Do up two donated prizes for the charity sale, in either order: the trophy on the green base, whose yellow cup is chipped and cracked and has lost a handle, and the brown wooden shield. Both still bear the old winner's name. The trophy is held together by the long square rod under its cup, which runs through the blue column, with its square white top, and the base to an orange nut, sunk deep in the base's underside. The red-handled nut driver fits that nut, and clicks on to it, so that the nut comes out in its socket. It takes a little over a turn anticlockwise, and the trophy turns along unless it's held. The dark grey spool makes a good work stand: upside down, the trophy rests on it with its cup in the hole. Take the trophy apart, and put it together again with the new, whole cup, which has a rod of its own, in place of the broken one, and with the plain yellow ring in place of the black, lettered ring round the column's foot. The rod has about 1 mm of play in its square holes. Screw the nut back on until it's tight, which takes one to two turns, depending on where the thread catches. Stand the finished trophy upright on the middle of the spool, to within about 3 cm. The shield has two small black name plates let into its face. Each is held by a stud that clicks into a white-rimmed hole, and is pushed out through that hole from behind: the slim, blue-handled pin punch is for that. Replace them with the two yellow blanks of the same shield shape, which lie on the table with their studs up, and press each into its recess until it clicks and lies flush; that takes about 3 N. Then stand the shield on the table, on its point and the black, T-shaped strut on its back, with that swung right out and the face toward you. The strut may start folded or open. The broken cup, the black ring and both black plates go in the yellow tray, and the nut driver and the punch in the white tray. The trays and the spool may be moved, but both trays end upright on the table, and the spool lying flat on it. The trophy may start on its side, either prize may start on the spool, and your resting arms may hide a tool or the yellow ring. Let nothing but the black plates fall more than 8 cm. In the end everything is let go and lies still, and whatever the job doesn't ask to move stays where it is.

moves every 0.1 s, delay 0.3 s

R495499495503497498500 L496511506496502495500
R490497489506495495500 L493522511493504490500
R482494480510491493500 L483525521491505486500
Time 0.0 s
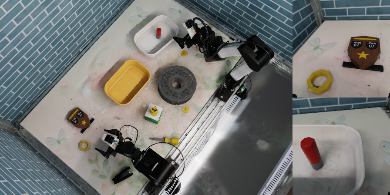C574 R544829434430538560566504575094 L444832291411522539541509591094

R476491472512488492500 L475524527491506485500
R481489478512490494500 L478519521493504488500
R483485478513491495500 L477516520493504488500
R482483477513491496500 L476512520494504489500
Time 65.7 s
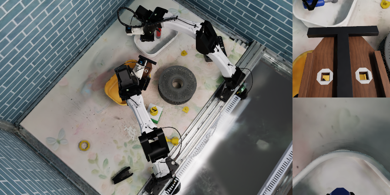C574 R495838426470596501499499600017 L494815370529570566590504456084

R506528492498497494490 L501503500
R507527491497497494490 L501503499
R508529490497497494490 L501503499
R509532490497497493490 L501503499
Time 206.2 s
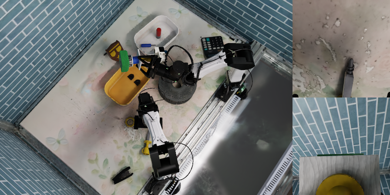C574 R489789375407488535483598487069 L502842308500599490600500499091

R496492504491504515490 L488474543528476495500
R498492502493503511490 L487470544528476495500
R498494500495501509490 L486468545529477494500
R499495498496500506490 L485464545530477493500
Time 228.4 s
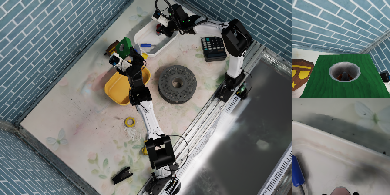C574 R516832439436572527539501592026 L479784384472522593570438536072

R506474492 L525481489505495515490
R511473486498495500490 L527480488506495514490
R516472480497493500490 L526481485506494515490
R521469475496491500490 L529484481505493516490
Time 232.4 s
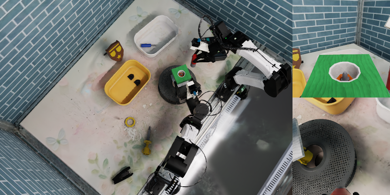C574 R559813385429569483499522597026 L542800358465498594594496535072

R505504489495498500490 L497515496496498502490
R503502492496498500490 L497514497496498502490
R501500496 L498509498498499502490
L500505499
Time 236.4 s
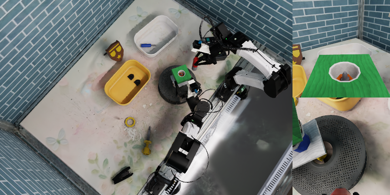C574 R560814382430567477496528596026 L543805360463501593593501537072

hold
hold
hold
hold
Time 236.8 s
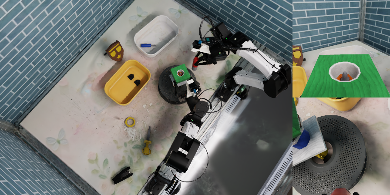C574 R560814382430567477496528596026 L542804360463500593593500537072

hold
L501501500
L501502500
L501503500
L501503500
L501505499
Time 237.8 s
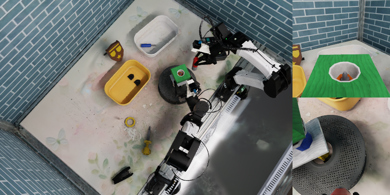C574 R560814382430568477496528596026 L542806361463500593593499537072

L500507498
L500507499
L500507498
L500508498
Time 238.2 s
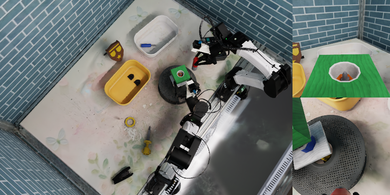C574 R560814382430568477496528596026 L542808361463501593593500537072

L500508498
L500507499
L500508499
L500509498
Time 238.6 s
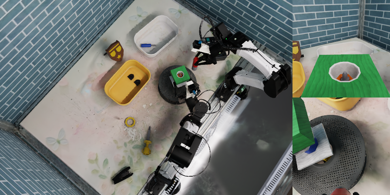C574 R560814382430568477496528596026 L542810361463501593593500537072

L500508498
L500508498
L500508498
L500507498
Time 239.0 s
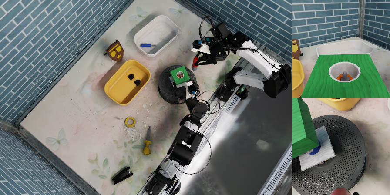C574 R560814382430568477496528596026 L542813361463501593593500537072

L500508498
L500509498
L500508498
L500508498
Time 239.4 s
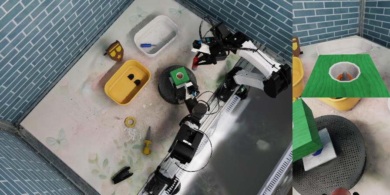C574 R560814382430568477496528596026 L542815361463501593593500537072

L500508498
L500506498
L500507498
L500507498
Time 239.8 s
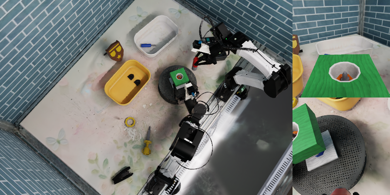C574 R560814382430568477496528596026 L542818361463500593593500537072

L500505498
L500504498
L500502498
L500503498
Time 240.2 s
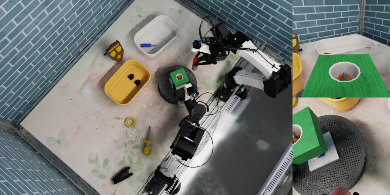C574 R560814382430568477496528596026 L542819361463500593593499537072

L500503498
L500503498
L500503498
L500502499
L501503499
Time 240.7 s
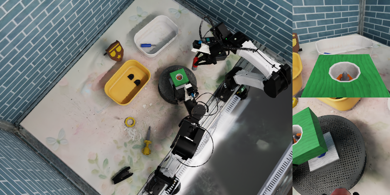C574 R560814382430568477496528596026 L542819361463500593593499537072

L501502499
L501502500
L500502500
L500502500
L500502500
L500502500
L500502500
L500502500
L500502500
L500502500
L500502500
hold
L500502500
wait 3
R499494498501499498490
R499487496502498496490
R493473493506495495490
R488464489508491495490
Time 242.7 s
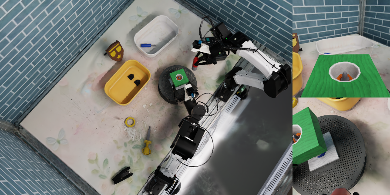C574 R560814382430568478496528596026 L542819360463500593593499537072

R480457482511488497490
R476454479513487498490
R476465475512488500490
R477475476510491501490
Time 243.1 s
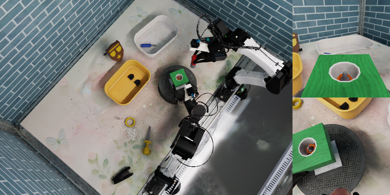C574 R555801380432570478486517597026 L542819360463500593593499537072

R480487480508494501490
R477498482507495503490
R475504484506497505490
R479506489505499505490
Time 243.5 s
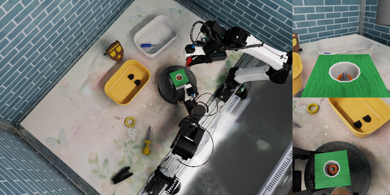C574 R548790370435571474470507595026 L542819360463500593593499537072

R484515493503500503490
R488518497
R491519497
R493516498501501501490
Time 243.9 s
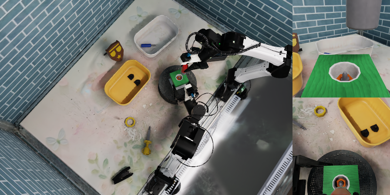C574 R542791363435571473463501593026 L542819360463500593593499537072

R495511500
R496508501
R496509500
R497509500
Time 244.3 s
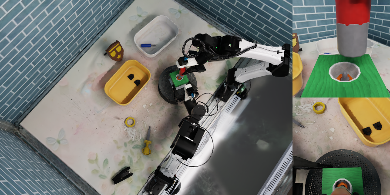C574 R541796362436572473463502593026 L542819360463500593593499537072

R497508500
R498507500
R497506500501500503490
R498504500501500503490
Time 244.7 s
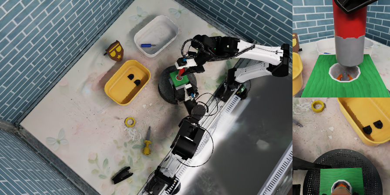C574 R541799363436572473464502593026 L542819360463500593593499537072

R498503500501500503490
R498501500501500503490
R498501500
R499501499
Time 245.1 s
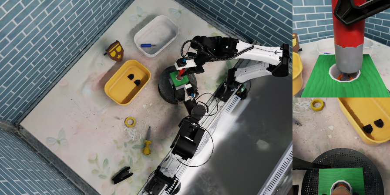C574 R540801363436572473464502593026 L542819360463500593593499537072

hold
hold
hold
hold
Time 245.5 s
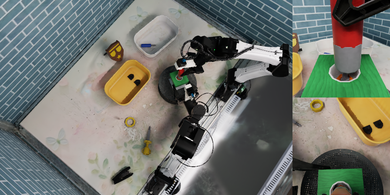C574 R540801363435571473464502593026 L542819360463500593593499537072

hold
hold
hold
hold
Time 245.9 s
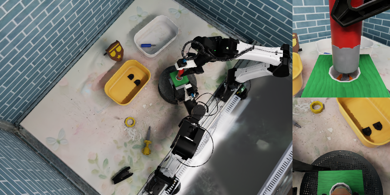C574 R540801362434570474464501593026 L542819360463500593593499537072

R501502500500500501490
R501505501499500502490
R500505501
R499504501
R499504499
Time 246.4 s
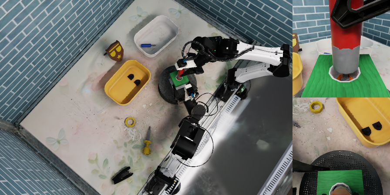C574 R540802362434570474464500593026 L542819360463500593593499537072

R499505499
R500506500
R500507500
R500507500
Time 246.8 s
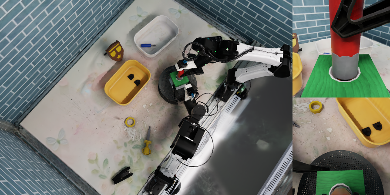C574 R540803362433569474464500593026 L542820360463500593593499537072

R500506500
R500504500
hold
hold
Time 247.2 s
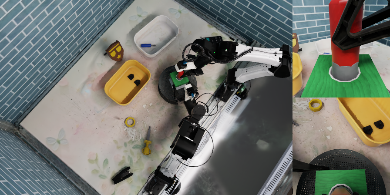C574 R540806362433569474464500593026 L542820360463500593593499537072

R500502500
R500502500
hold
hold
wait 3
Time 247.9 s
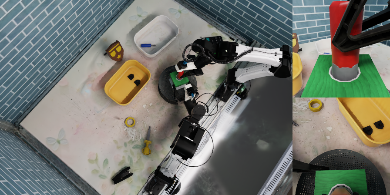C574 R540806362432569474464500593026 L542820360463500593593499537072

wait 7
R500500500
hold
hold
hold
R500500500500500500520
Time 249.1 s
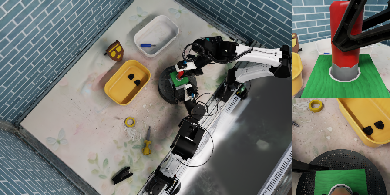C574 R540806362432569473464501593026 L542820360463500593593499537072

R500500500500500500520
R500500500500500500517
R501497501
R501496501
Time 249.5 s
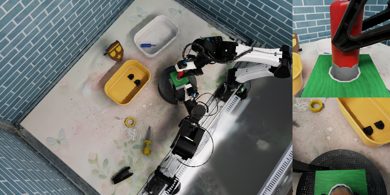C574 R540806362433569472463501593043 L542820360463500593593499537072

R501496501
R501496500
R501496500
R510492501500500500500
R519489503500499498500
R524479508498502496509
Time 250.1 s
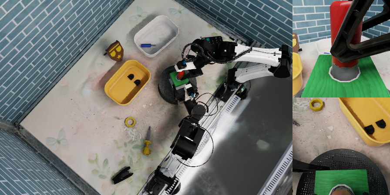C574 R540806362433569472463501593044 L542820360463500593593499537072

R525469512497504496509
R520469510493508493505
R517477506489511489500
R514488500485513486500
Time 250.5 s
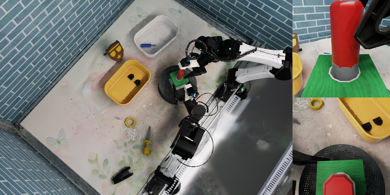C574 R545800366432569475467502594052 L542820360463500593593499537072

R511495499482515483500
R509498499482518483500
R508497499482519483500
R507498499483521483500
